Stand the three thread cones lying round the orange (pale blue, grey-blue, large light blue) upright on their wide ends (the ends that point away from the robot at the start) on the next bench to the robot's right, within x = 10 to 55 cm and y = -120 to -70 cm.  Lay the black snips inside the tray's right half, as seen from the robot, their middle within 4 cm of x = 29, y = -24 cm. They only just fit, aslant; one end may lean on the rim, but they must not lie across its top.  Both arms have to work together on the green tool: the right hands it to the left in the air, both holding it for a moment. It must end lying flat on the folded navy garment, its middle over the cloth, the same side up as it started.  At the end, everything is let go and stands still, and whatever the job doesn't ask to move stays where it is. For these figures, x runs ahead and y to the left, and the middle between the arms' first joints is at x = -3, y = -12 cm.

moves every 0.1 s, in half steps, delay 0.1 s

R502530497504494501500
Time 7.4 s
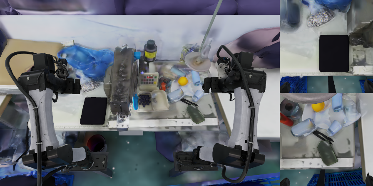C558 R583657353499588548600500502092 L417656354500588548600501499092

R504558491509488502500
R502570484510484503500
R497564480515478504500
R493564482516474505500
R492564484516474505500
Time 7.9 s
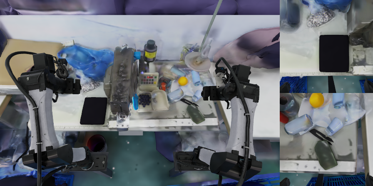C558 R585671351496586551600501506092 L417656354500588548600501499092

R488566486516472505500
R488566486518472506500
R488564486516474505500
R487564488519474504500
R487564488519472504500
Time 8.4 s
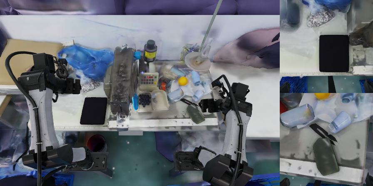C558 R586688348488582556599503517092 L417656354500588548600501499092

R487562488519474504500
R486564489520472503500
R484562488522474504500
R484558488519474504500
R485532494518478503500
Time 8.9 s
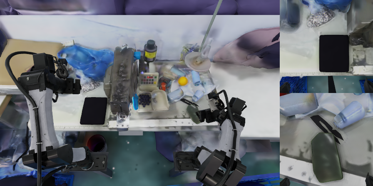C558 R586705344480576561596503528092 L417656354500588548600501499092

R485524496516480502500
R488524499516484502500
R488528496512486504500
R488522496510486503500
R490516497510488503500
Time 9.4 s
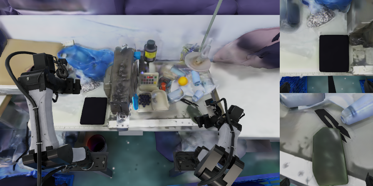C558 R585713342475573564594502535092 L417656354500588548600501499092

R493512500510490503500
R493512500510490503500
R493510500510490503500
R493510500510492503500
R492506501509492502500
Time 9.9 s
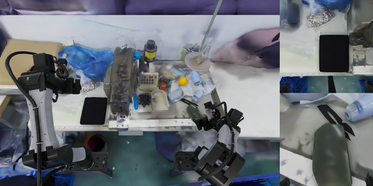C558 R585717341472571565592501539092 L417656354500588548600501499092

R492502501508494503500
R493496502508494503500
R495494504506496502500
R495494504506496502500
R495494504506496502500
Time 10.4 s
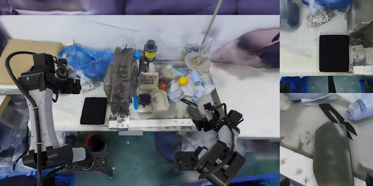C558 R584719341471570565592501540092 L417656354500588548600501499092

R495494504506496502500
R495496504506496502500
R498496503
hold
hold
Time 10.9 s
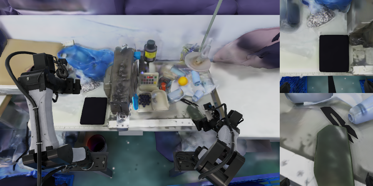C558 R584718341469568567591500542092 L417656354500588548600501499092

hold
hold
R500522510
R500540517
R492552514495502504500
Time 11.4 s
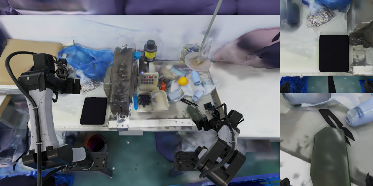C558 R585719343470566569591497542092 L417656354500588548600501499092

R488538506491502506500
R492532504491504506500
R497530508493504502500
R495532506493504502500
R495530504492504501500
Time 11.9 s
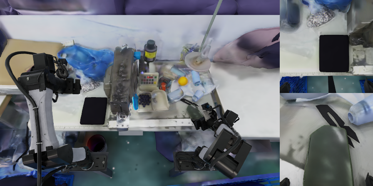C558 R584726346469566569590498543092 L417656354500588548600501499092

R496526502492504501500
R496524502492504501500
R498524503494504501500
R498524503494504501500
R496520499493504502500
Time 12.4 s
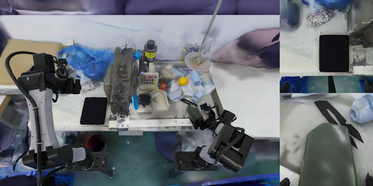C558 R584729348469566569591499542092 L417656354500588548600501499092

R497514498492504501500
R498510499494504501500
R498508499496504499500
R498508499
R498508496494502501500
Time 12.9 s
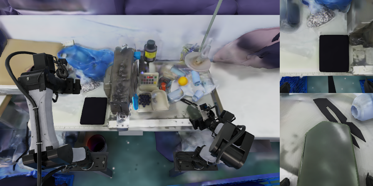C558 R584731348469566568591500542092 L417656354500588548600501499092

R501504498
hold
hold
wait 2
R503502500497502498466
R501502498498502499466
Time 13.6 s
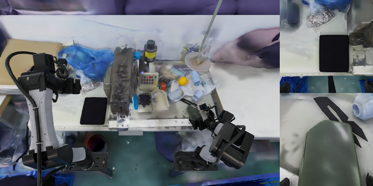C558 R583731348469567568591500541083 L417656354500588548600501499092

R500502500498500499484
R498502499497500500487
R500502500498500499487
R502500501500500500487
R508472509506498495490 L514488501507512500500
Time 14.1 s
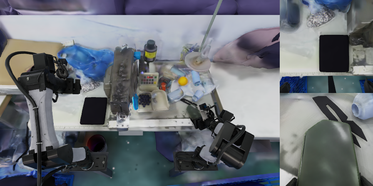C558 R583731348470567567591500541072 L417656354500588548600501499092

R512444517513494490490 L529478502513522502500
R516430525521492486490 L536472502516528502500
R503410532528482483490 L547464501520536503500
R484398528528472483490 L553458500523542502500
R476406525528472486490 L549462502523538502500
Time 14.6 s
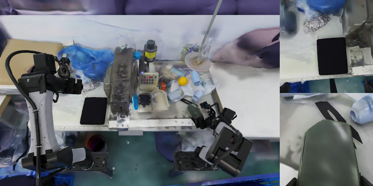C558 R583725347469569565590500543072 L420653354504585553599502490092

R470400527531470486490 L552460501523540502500
R460398523528468489490 L554458501523542502500
R460400523530470490490 L551462499522540501500
R458396526533470490490 L553456500526542502500
R450396523529468492490 L557450498528544503500
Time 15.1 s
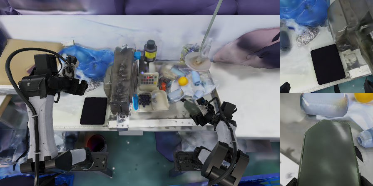C558 R576712348463568564583492556072 L428648355514579560595506470092

R454402521528470493490 L554454495526540502500
R456400522529472492490 L555452497526542502500
R450398520528470493490 L557448498528544503500
R456406519526472495490 L552452497528540503500
R457404520528474493490 L551450496528540503500
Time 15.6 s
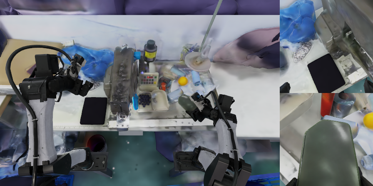C558 R567700349455565561572486568072 L436643356527572565587511452092

R452400517528474493490 L550450493528540503500
R450392517530472493490 L553448493529542502500
R466412515528480493490 L542454491524532501500
R466414512528480493490 L543454490524532501500
R460410510526478492490 L547452491526534502500
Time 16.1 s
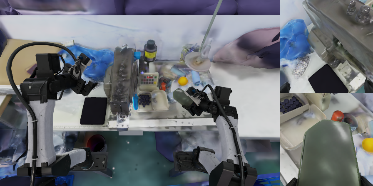C558 R559687352449563559562479576072 L443639356538565566577518438092

R450394513529474492490 L553446490529538502500
R466416512526480495490 L540454490524530501500
R464422511524480495490 L540456490524532501500
R458420509522478494490 L544456491524534501500
R449402511525474494490 L554452491526540502500
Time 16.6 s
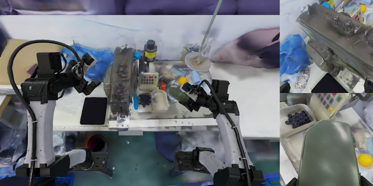C558 R551675353445561557551471581072 L449635356547559565566525430092

R466420509524480495490 L543460493522532501500
R465422506524480495490 L542464494522532501500
R458420506522478494490 L546464495523534502500
R447402507526474495490 L552460494526538502500
R465422506524480498490 L540466493522530501500
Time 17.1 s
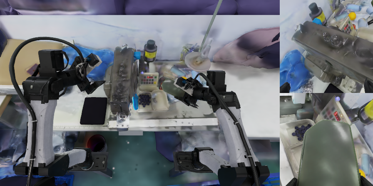C558 R543663354440559554539464584072 L456630356557553562553534422092

R465424503522480497490 L540466493522530501500
R458420503524478495490 L546464492523534500500
R445402506528474496490 L553462493526538499500
R463422502524480498490 L540468493520530500500
R464424501522480497490 L540468490522532501500
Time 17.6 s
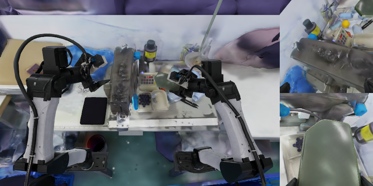C558 R534651355435557550528456586072 L463627356566548558540542419092

R457422500522478497490 L546464489524534501500
R445406503528474496490 L553462490527538500500
R463426499524480498490 L540468490521530498500
R463426499524480498490 L540468487521530498500
R457422497524480498490 L545466487524534498500
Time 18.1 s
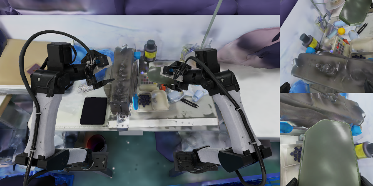C558 R526641356432557546516450585072 L469624356574544551527550418092

R447412500528476499490 L550464487526536499500
R464430498524480501490 L538470489523530500500
R470438497523482500490 L534472488520528500500
R471444495520484500490 L532472487521526498500
R469442494522484501490 L532474487518524499500
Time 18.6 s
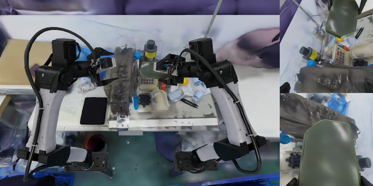C558 R518631357429556543506443582072 L475621356580540544515557419092

R476448495519486502490 L530476487517522498500
R481454496518488503490 L526476489514520498500
R482458497518488503490 L521478488514518498500
R485462494516488502490 L520478487512516497500
R485460494516488502490 L520480487512516497500
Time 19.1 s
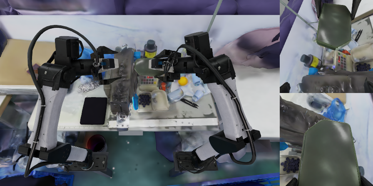C558 R513626357427554542501439580072 L479620356583539540509561422092

R486460495515488504490 L521480488512516497500
R486460495515490504490 L520480490512516497500
R489468494514490505490 L517480490511514498500
R492472494514492505490 L513480490510512497500
R498474493512492504490 L511482488510510497500
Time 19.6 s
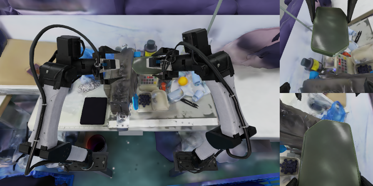C558 R511624357427554541498438578072 L480619356585538538506564423092

R498474493512492504490 L511484488507510498500
R496474495512494504490 L511484488507510498500
R496476495511494506490 L509486492505508496500
R496478495509494504490 L505494494501506498500
R498482493506494505490 L502498497
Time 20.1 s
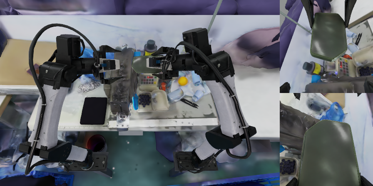C558 R511622357426553542497436577072 L481617354586536535504566425092

R499486492505496504490
R499494494
R501494496
R501496496
R502498497
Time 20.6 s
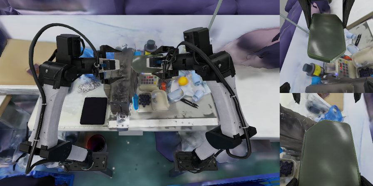C558 R510621357424551541496434575072 L482617354587535534503566425092

R502498497
R502498497
R502498497
hold
hold
hold
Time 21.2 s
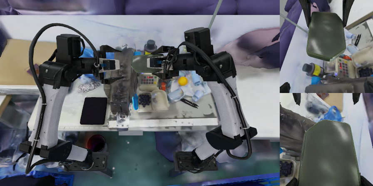C558 R511620356424550541496433574072 L482617354587535534503566425092

hold
L529502505504498501500
L551504509508496503500
L560512513505494504500
L532522517496488505500
L526524522495486504500
L525524524495486504500
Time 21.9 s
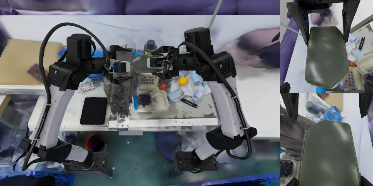C558 R511620356424550541496433574072 L491615353588533534500572430092

L527524520495488504500
L524524521495488504500
L519522522495490504500
L516520519495490504500
L516518519498492503500
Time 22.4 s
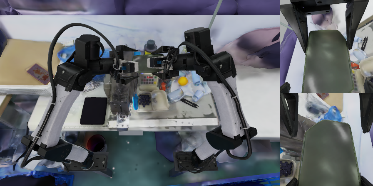C558 R511620356424550541497433574072 L497617354587534537501572431092

L516512515499492502500
L515510514500492500500
L510512513497492500500
L505514514496492502500
L500518513494492501500
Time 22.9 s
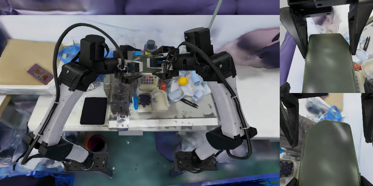C558 R511620356424550541497434575072 L500617355586534538501574432092

L500516513494494501500
L500514510494494501500
L500512510496494502500
L501512508
L501510506
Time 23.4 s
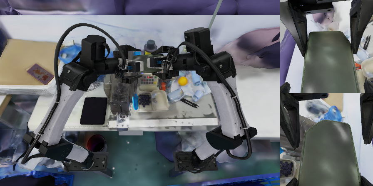C558 R511620356424550541497434575072 L500618356585535540502573431092

L500506503
hold
hold
hold
L500500500501502498463
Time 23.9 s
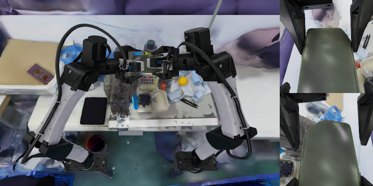C558 R511620356424550541497434575072 L500619357584536540503572431092

L500500500501502498463
L500500497500502500483
L497498498500500500488
L497496498500500500488
L498496499500500500488
L498496499
L498496499
L498496499
L498496499
L498494499
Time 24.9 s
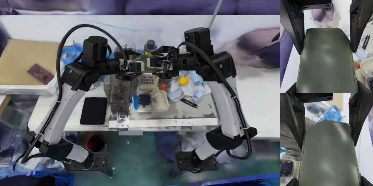C558 R511620356425551542497434575072 L500619357584536540503572430068

L498496499
L500496500
L500496500
L500496500
L500496500
L500496500
L500496500
L500496500
R500500500500500500520
R500500500500500500520
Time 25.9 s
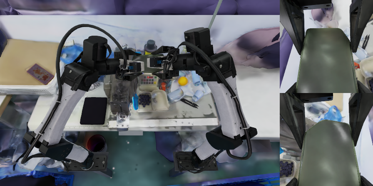C558 R511620356424551542497434575074 L500619357584536540503571430068

R500500500500500500514
hold
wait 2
R528502506499510504500 L470502500498498499490
R553504513497518508500 L440504500495496496490
R574502515497526510500 L416504495494494495490
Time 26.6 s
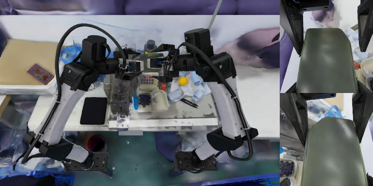C558 R512621356425550543498434575090 L498619357584535541504571430068

R558498509497522510500 L431500485495498496490
R548506509496522512500 L433498479496500495490
R546518515492524514500 L432506481493500492490
R553530520489530514500 L418514486490498493490
R541524516490524513500 L440510483492502494490
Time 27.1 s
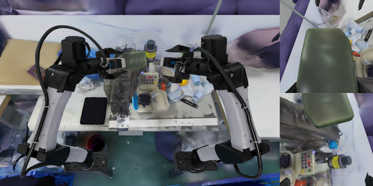C558 R524623358429545554514434574090 L481619359581535546512568428068

R538526513490526513500 L443510482493502492490
R538532516490528513500 L439514484494502491490
R544542518489534514500 L425518486493498490490
R538534519490530510500 L448514483494502491490
R538538519490532510500 L449516484494502488490
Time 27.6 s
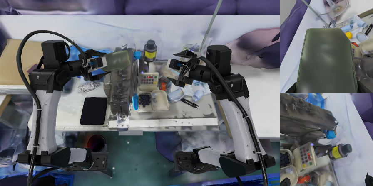C558 R531629359434542563529438572090 L465621360579534551520564426068

R539542522492534511500 L444522485492500487490
R544552521489538514500 L428526489491496486490
R538540519489532512500 L451518485496500489490
R538542519489534512500 L454522488497500488490
R540546520493536512500 L449534491494498488490
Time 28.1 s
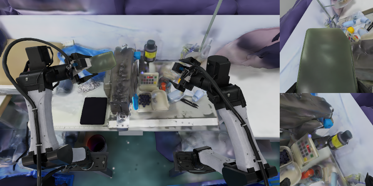C558 R536636361442540571544442569090 L451625360577533555529558424068

R546556519492540514500 L436546495491494486490
R540544517492534511500 L455534496494498488490
R541544519490534513500 L461542498494498488490
R543548520492536514500 L457554500491496486490
R548558519492540514500 L448566499488494483490
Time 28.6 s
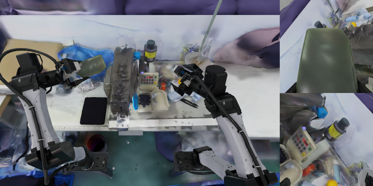C558 R540645362450538578558448562090 L439633360574532559538552423068

R542544517492534511500 L463552499491496486490
R542544517493534512493 L470556500492498487490
R544546518495536514493 L472564497492498487490
R550556517494540515500 L466576495488496486490
R542544517493536512500 L475560496491498488490
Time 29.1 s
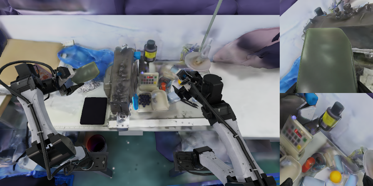C558 R545655363461537584571454553085 L430645360572534561546543422068

R545544517493536512500 L481562496491498488490
R545546517495538514500 L486570492490496487490
R548556516494540515500 L484586491485496486490
R542544514495534514500 L488566493491496488490
R542546514495534514493 L489568494492498491490
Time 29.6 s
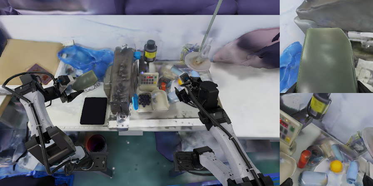C558 R551665365474537589582461541085 L426660360571536560550533420068

R545546514496536515493 L492576491489496492490
R549556515495540516500 L490590490484496491490
R543546513496534512500 L493572490486496492490
R544546511496534512500 L493574490487496490490
R546548512496536515500 L493580490487496490490
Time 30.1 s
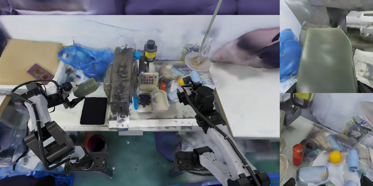C558 R556674366486537592591468528078 L424674359571539559553526419068

R550560513494540515500 L492592487483496490490
R546550512493534512500 L496574489486496492490
R548552513493536512500 L497572488488496493490
R550552513498538513500 L495578486487496490490
R553562513495540514500 L495594484482494487490
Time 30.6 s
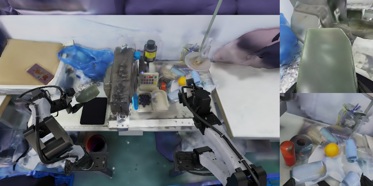C558 R561682368497538592596475513078 L422688358570542557555520419068

R547554508493536512500 L498576483484496488490
R548550509493536512500 L500572483486496489490
R552550511498538513500 L501574486487496490490
R554560511495540514500 L500590483483494490490
R548554506494536511500 L504572481484496488490
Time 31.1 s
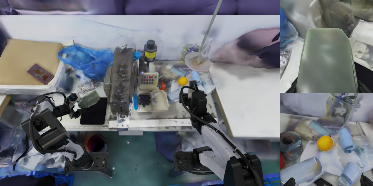C558 R567692370510540591598483497078 L420704358570545555557512419068

R548550506496536512500 L504572481484494488490
R550548510498538513500 L504574485486494489490
R551554509496538512500 L506580482482494487490
R548550506494536511500 L508572479481494486490
R546544505497534510500 L509544482487494488490
